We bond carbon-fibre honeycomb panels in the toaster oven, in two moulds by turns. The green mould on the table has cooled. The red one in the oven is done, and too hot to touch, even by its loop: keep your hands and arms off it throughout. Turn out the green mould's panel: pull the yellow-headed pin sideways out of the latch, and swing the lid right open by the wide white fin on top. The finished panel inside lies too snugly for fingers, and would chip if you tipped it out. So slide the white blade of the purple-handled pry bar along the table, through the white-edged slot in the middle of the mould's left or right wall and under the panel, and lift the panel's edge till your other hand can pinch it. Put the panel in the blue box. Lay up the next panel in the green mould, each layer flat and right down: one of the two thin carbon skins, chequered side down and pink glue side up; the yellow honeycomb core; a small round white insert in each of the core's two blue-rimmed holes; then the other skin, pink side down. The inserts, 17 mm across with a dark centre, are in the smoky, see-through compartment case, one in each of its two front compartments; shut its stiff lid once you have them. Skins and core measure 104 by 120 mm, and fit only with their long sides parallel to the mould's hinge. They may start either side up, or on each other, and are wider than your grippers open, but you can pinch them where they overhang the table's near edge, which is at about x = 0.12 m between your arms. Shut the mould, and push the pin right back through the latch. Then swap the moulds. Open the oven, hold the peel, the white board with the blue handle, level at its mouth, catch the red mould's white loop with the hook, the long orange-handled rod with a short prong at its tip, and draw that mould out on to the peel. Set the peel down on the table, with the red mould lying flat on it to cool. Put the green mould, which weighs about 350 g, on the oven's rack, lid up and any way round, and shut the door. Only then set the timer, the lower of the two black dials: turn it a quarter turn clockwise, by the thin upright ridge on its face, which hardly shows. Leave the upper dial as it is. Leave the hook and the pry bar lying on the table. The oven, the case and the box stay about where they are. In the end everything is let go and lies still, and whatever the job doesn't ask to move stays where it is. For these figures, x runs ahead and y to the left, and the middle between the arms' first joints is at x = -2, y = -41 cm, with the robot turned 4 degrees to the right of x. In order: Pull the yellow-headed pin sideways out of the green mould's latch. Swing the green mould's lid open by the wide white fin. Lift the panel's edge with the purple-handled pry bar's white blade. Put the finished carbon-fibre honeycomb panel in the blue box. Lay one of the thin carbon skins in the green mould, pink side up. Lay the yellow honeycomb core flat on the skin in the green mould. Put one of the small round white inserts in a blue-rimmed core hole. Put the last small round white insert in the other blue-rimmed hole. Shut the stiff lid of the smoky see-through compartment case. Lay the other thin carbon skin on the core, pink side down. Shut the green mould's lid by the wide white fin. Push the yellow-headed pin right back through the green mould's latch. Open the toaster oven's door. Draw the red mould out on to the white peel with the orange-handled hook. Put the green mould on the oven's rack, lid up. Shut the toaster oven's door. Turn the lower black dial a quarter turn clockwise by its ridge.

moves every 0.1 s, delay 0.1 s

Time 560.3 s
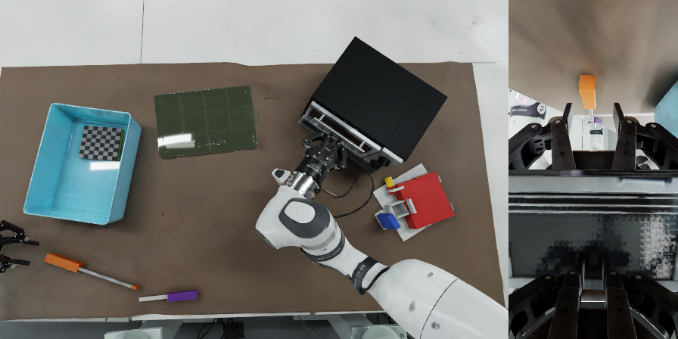C582 R563682305559518579420501560022e596599186 L351705221568568472533505594051e381597173

R504495503
R503495502
R502496502
R503496502
R503496502
R503496502
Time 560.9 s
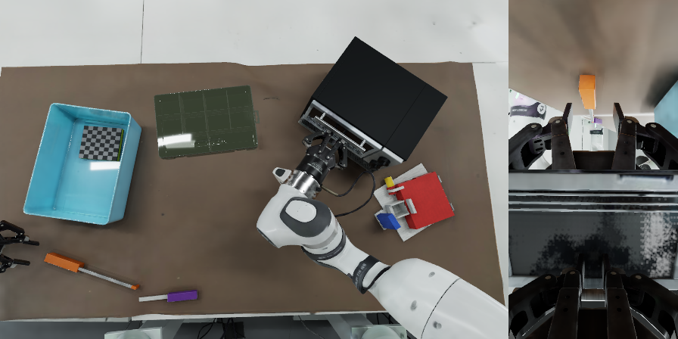C582 R563682305558518579419501559022e596599186 L351705221568568472533505594051e381597173

R504496501
R504497501
R505497500
R505497500
R505497500
R502497497
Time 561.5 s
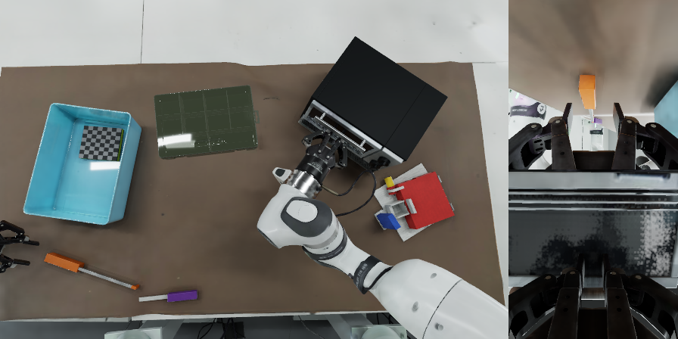C582 R563681305557519580419500558022e596599186 L351705221568568472533505594051e381597173

R500496493
R492495484
R485495475
R486501461502501499500
R487506448
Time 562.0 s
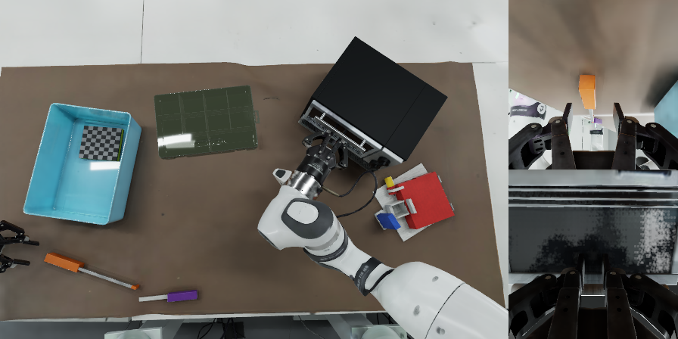C582 R562680304557518580418501558022e596598184 L351705221568568472533505594051e381597173

R490507451
R503512450504502499500
R515515453506502498500
R524519452508502498500
R519516459507501498500
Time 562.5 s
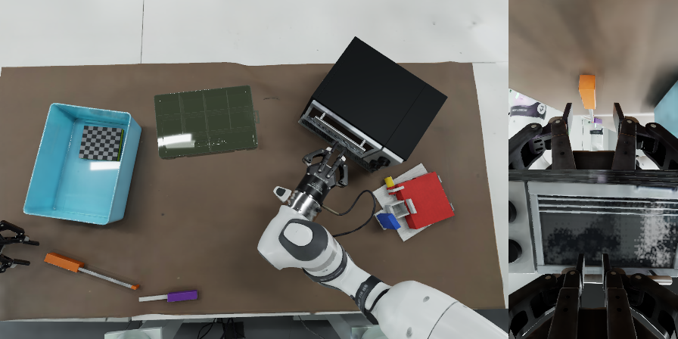C582 R565683292558514580419503558022e595595180 L351705221568568472533505594051e381597173

R521515463508500498500
R522514467508500497500
R523514469508499497500
R520513472508499498500
R516512476507498499500
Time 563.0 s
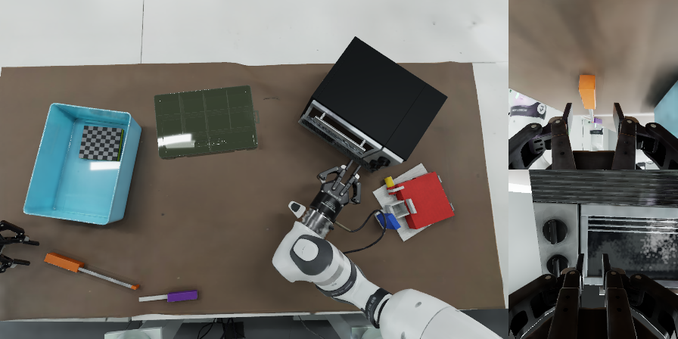C582 R576690282560506580420503560022e596594178 L351705221568568472533505594051e381597173

R511509480506498500500
R507507483505498500500
R504505486504499501500
R502504488504499501500
R500503489504499501500
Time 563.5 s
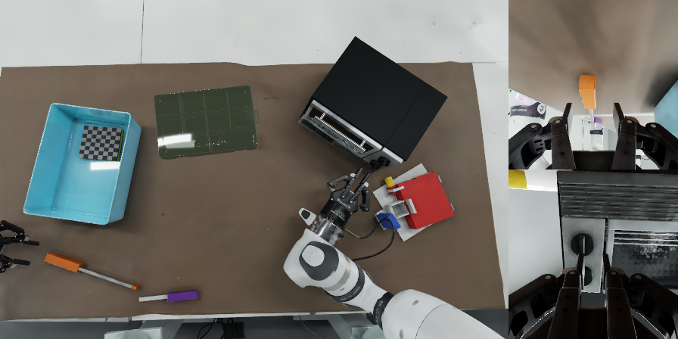C582 R584694278560502580420503560022e596594179 L351705221568568472533505594051e381597173

R500503489504499501500
R500504489504498501500
R500504490504498502500
R498503491503498502500
R496501492503499502500
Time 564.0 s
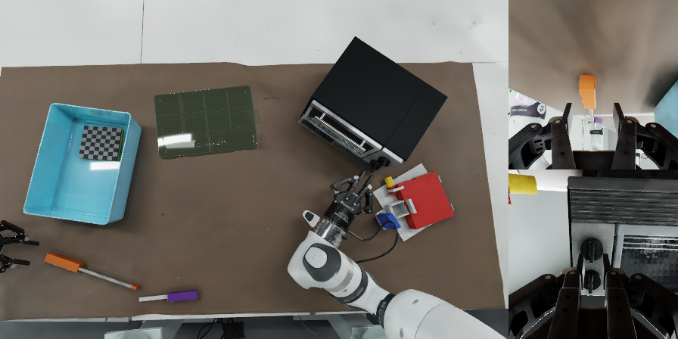C582 R586695276560501580420503560022e597594179 L351705221568568472533505594051e381597173

R493500493503499502500
R492499493503499502500
R492499493503499502500
R492499493503499502500
R492499494503499501500
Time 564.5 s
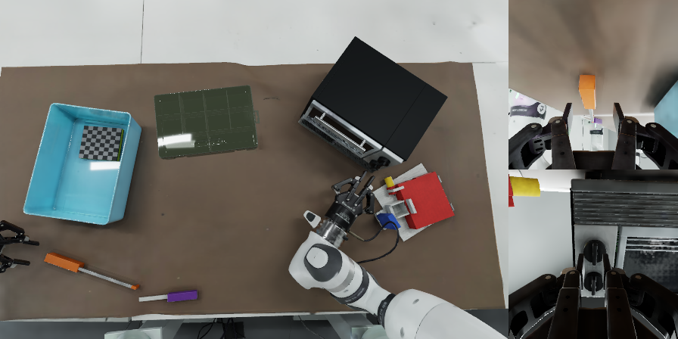C582 R587696276560501580420502560022e597594179 L351705221568568472533505594051e381597173

R492499494
R494500496
R496501498
R499502499
R501502500
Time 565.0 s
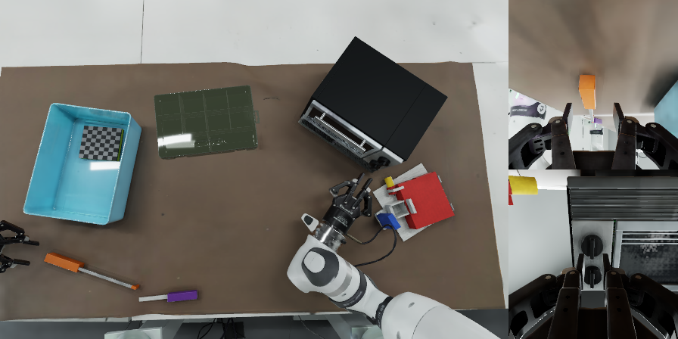C582 R585695274558499581419500558022e596594179 L351705221568568472533505594051e381597173

R501502500
R501502500
R501502500
R501502500
R501502500
R501502500
R501502500
R501502501
R500502501
R500502501
hold
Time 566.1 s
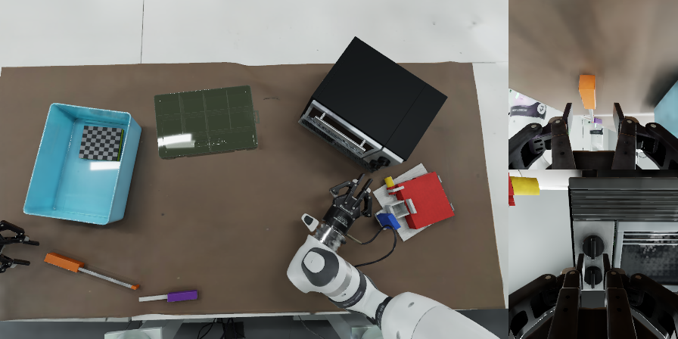C582 R585695274559500581419500559022e596594179 L351705221568568472533505594051e381597173

hold
hold
hold
hold
hold
hold
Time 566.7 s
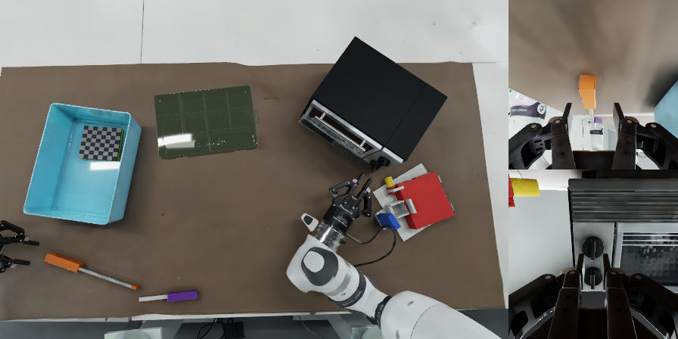C582 R585695274559500581419500559022e596595179 L351705221568568472533505594051e381597173

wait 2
R503500503
R505499506
R508499510
R510499513
R509500514
R507501514
R505502515498497500500
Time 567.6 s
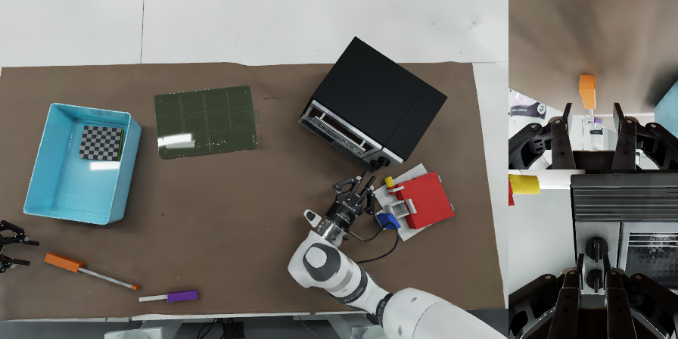C582 R588695276561499579421499561022e596595180 L351705221568568472533505594051e381597173

R504502515498496500500
R504502515498496500500
R503501513498496500500
R502501511498496500500
R501501511498496499500
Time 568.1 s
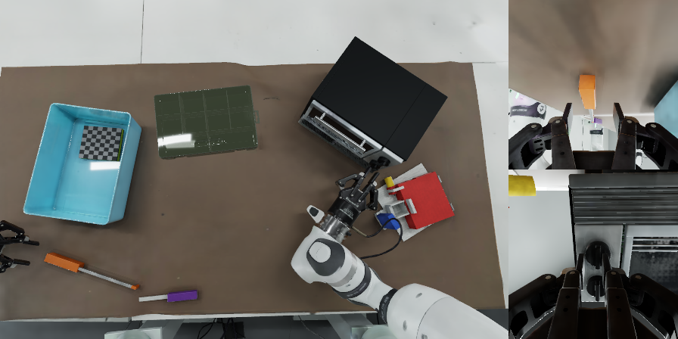C582 R590695279561500579421499561022e598595180 L351705221568568472533505594051e381597173

R500500509499496499500
R499500508499496499500
R498501508498496499500
R498501507498496499500
R498501507498496499500
